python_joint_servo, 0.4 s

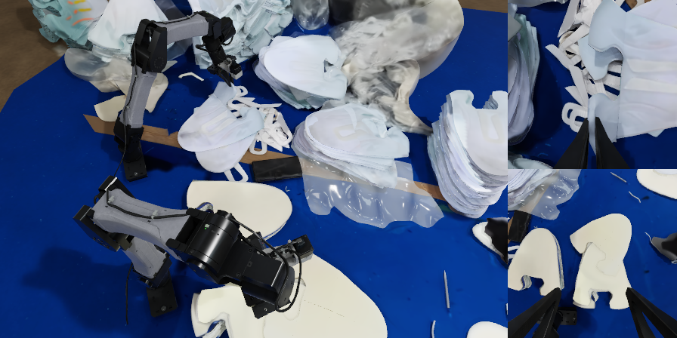R joints -46 88 106 -88 -20 -43, 258 -411 305, 47 1 -88, 1 -100 -1, 92. L joints 29 127 112 -71 26 99, 423 385 109, 26 -35 -90, -93 -36 -13, 9. Camera 152 -579 960, 21 53 -82, 94 -35 1
right.servo_j([-0.799, 1.534, 1.847, -1.528, -0.341, -0.752])
right.gripper.move(0.092)
left.servo_j([0.510, 2.209, 1.962, -1.246, 0.456, 1.721])
left.gripper.move(0.009)

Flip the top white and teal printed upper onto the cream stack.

left.servo_j([0.520, 2.077, 1.882, -1.247, 0.473, 1.745])
left.gripper.move(0.000)
